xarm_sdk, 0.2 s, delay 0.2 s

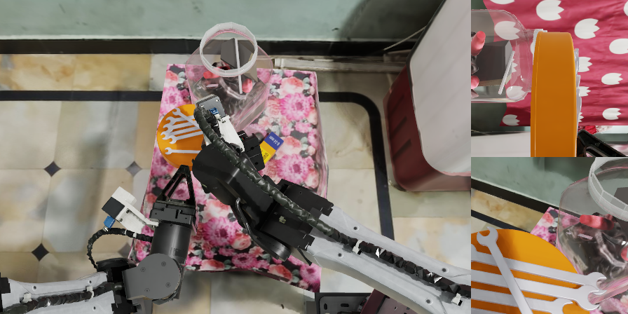R 282 9 280, 77 36 -53, 42 -91 0, 14. L 222 55 256, 99 -14 -3, 3 -3 100, 19. Camera 32 -37 919, 32 1 -95, 0 -100 -1
right.set_servo_cartesian([282.2, 8.6, 279.8, -179.6, -58.1, 24.4])
right.set_gripper_position(132)
left.set_servo_cartesian([222.3, 54.7, 256.2, 91.9, -1.3, 81.9])
left.set_gripper_position(176)

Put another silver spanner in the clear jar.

right.set_servo_cartesian([283.5, 9.0, 339.6, -189.2, -54.8, 38.8])
right.set_gripper_position(0)
left.set_servo_cartesian([222.3, 54.1, 257.6, 91.8, -1.1, 81.8])
left.set_gripper_position(0)
